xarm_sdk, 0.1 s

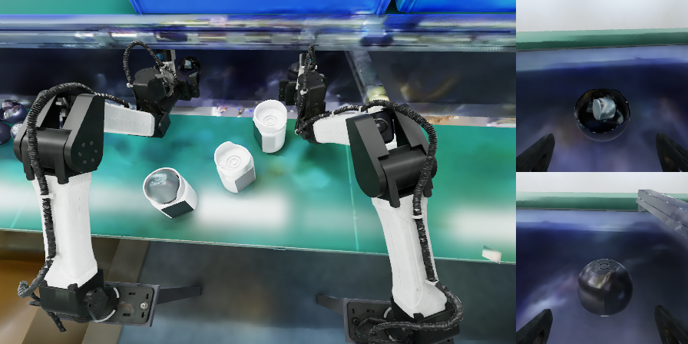R 641 -114 42, 96 9 -27, 9 -100 0, 93. L 641 253 57, 97 -12 -20, -12 -99 0, 93. Camera 62 -37 601, 42 5 -91, 6 -100 -3
right.set_servo_cartesian([640.8, -113.8, 42.0, -179.2, -74.6, 4.6])
right.set_gripper_position(843)
left.set_servo_cartesian([640.9, 253.4, 57.4, 179.5, -78.3, -6.5])
left.set_gripper_position(844)

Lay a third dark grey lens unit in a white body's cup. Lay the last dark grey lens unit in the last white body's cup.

right.set_servo_cartesian([665.6, -109.5, 25.4, -182.1, -72.6, 7.7])
right.set_gripper_position(850)
left.set_servo_cartesian([665.9, 252.8, 43.1, 179.4, -75.9, -6.4])
left.set_gripper_position(850)
